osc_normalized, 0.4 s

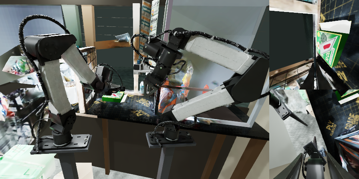R 70 -129 200, 21 30 -93, 82 -57 0, 60. L 363 64 106, 89 -20 -42, -40 10 -91, 4. Camera -415 -2 407, 92 -12 -37, -11 -99 5

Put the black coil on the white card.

[0.000, 0.000, 0.000, 0.000, 0.000, 0.000, -0.28, 0.078, -0.061, -0.018, -0.033, -0.055, 0.003, 0.98]
